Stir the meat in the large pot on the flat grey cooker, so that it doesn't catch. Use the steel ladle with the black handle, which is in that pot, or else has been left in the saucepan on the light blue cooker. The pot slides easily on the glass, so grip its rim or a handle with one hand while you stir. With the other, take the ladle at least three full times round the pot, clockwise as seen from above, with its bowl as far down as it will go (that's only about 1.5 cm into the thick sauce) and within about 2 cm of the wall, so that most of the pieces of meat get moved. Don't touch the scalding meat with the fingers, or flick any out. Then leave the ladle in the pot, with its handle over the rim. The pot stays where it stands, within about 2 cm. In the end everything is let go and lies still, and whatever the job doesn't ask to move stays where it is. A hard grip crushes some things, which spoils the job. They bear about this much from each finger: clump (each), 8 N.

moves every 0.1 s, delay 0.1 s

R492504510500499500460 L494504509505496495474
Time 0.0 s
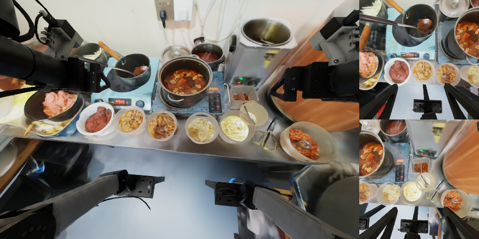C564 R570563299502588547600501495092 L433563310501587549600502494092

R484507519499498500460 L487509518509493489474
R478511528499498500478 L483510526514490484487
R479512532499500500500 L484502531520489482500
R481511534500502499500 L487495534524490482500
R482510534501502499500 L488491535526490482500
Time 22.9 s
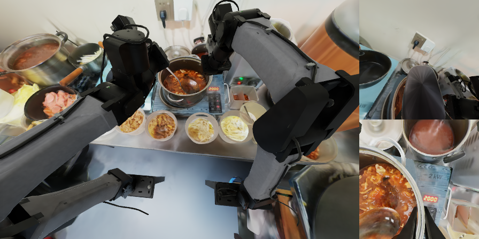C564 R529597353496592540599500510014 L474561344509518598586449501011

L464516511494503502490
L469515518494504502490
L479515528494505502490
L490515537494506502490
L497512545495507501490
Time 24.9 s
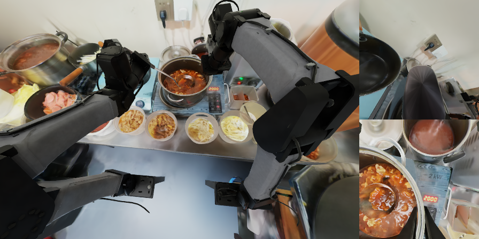C564 R529597353496592540599500510014 L463576357515518597567426503011

L496510500499503491490
L497509501499502491490
L497509502499502491490
L497510502499502491490
L497510503499502492490
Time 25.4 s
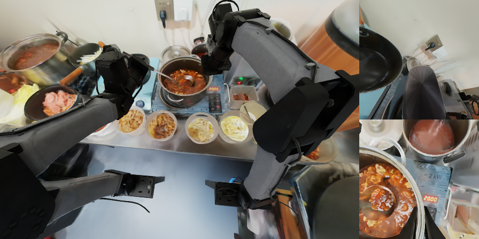C564 R529597353496592540599500510014 L461578357517516597561421503011

L499510503498502493490
L500509504498502495490
L501509504498502496490
L500510504497502497490
L500512504497502497490
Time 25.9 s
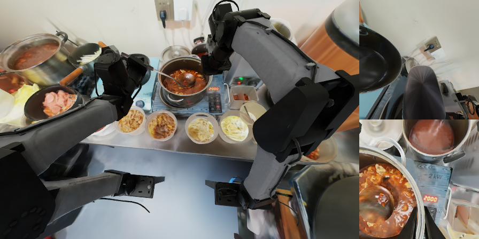C564 R529597353496592540599500510014 L460577357517514597558419501011

L500512504497502497490
L500512504497501498490
L501511503497501498490
L501509502
L500504500
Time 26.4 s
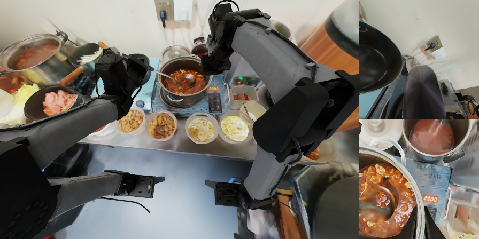C564 R529597353496592540599500510014 L461580357519516597556417502010

hold
hold
hold
hold
R499500500500500500532 L500500500500500501540
R499500500500500500532 L500500500500500501540
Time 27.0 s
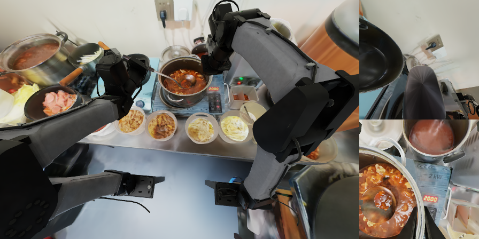C564 R530597353498592540599498510021 L461580357519516597555417502022

R497500500500500502524 L500501500499500501540
R489500500499499507500 L499505500498500502516
R486500500499499509500 L499505500498500502509
R486500500499499509500 L499505500498500502500
R486503499499498509500 L500505499498500502500
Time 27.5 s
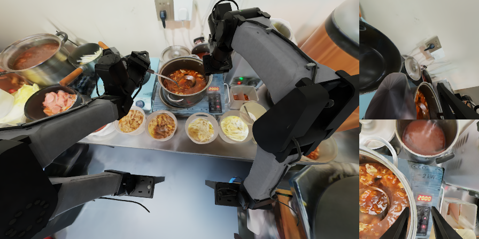C564 R532596353503591541599492509045 L460579358519514597554416501064

R487503499498499508500 L500505499498500502500
R489503499499499507500 L500505499
R493497497499499505500 L497507494
R496492495499500503500 L494508488
R499478489 L491505474
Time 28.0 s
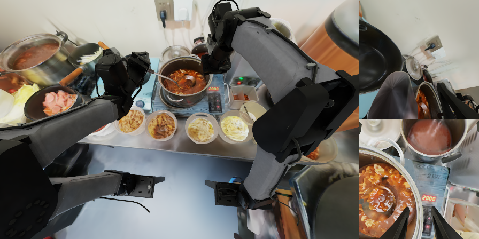C564 R530596353497592540599499510045 L460581357519516597556417503064

R501467485 L490497464
R502464482 L492486461
R503474483 L496485474503501500500
R503479482 L497492479
R502482484 L497500481
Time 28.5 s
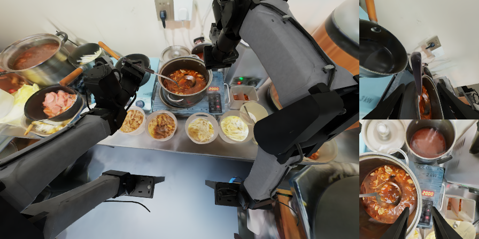C564 R530586350497591541600500509045 L457579346519515597556417502064

R501482486 L497501478
R501483487 L497497480
R500488488 L498496483
R500490488 L498499486
R500489490 L498501487
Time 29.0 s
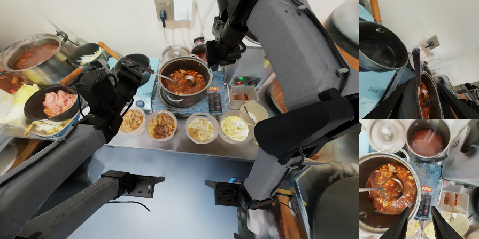C564 R531580347497591541600500508045 L456578340519516597556417502064

R499491490 L498500487
R499491491 L498499487
R499493492 L499498489
R498496493 L499499492
R498500495 L499501494
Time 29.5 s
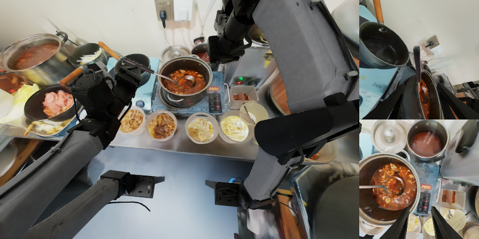C564 R531576345497591541600500508045 L455578337519516597556417503064

R498502496 L500501495
R498501497 L500500495
R498501497 L500499496
R498501498 L500499497
hold
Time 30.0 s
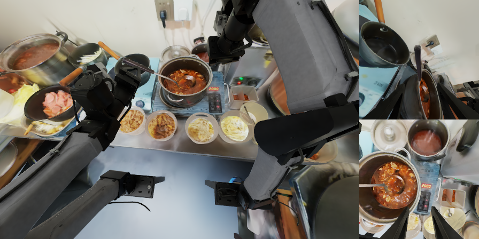C564 R531577344497592540600500509045 L455578336519516597556417503064

hold
hold
hold
hold
hold
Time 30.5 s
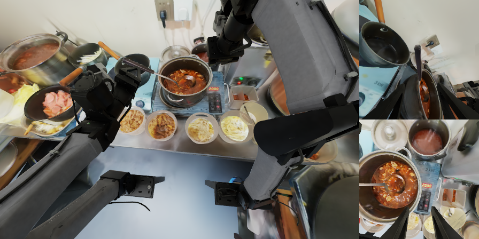C564 R531577344497592540600500509045 L455578336519516597556417503064

hold
hold
hold
hold
hold
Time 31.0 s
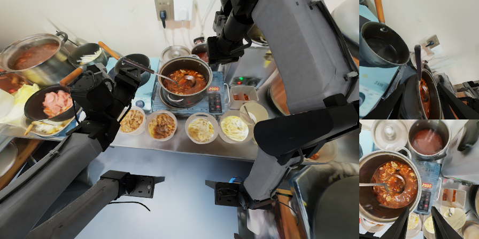C564 R531577344497592540600500509045 L455578336519516597556417503064

hold
hold
hold
hold
hold
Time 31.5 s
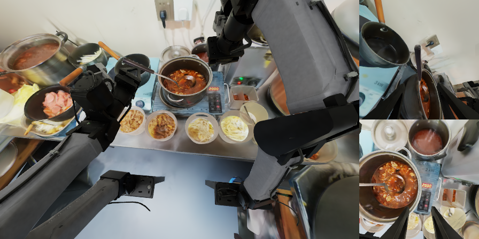C564 R531577344497592540600500509045 L455578336519516597556417503064

done
